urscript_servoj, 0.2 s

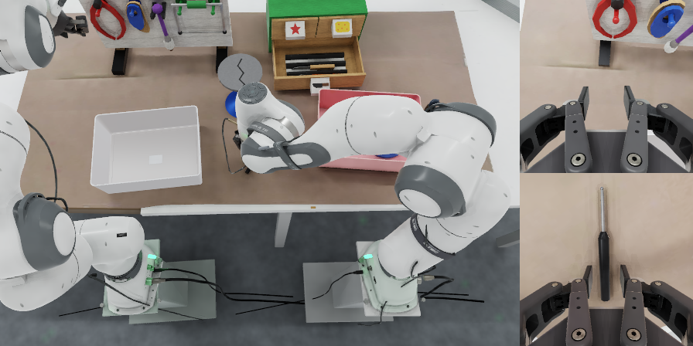R joints 25 5 27 -132 0 135 84, 303 13 30, -2 1 -100, -51 -86 0, 36. L joints 3 -27 1 -128 -2 131 4, 527 482 343, 49 4 -87, 8 -100 0, 44. Camera -192 -12 1110, 38 1 -92, 0 -100 -1
servoj([0.4442, 0.0903, 0.4697, -2.2961, -0.0030, 2.3635, 1.4743]) # right
rq_move(150) # right
servoj([0.0529, -0.4792, 0.0223, -2.2406, -0.0274, 2.2871, 0.0623]) # left
rq_move(127) # left

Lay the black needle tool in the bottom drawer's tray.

servoj([0.4498, 0.1220, 0.4627, -2.3006, -0.0583, 2.3985, 1.5078]) # right
rq_move(128) # left
